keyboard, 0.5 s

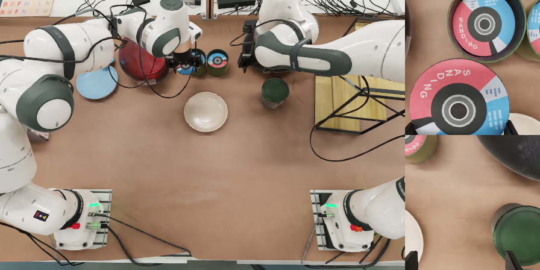R 196 819 546, 0 100 1, 99 0 12, 89. L -85 895 594, 5 100 1, 100 -5 0, 88. Camera 1038, -2 95 32, 100 2 0

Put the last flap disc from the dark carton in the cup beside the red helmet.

L> d14 f11 w8 x17
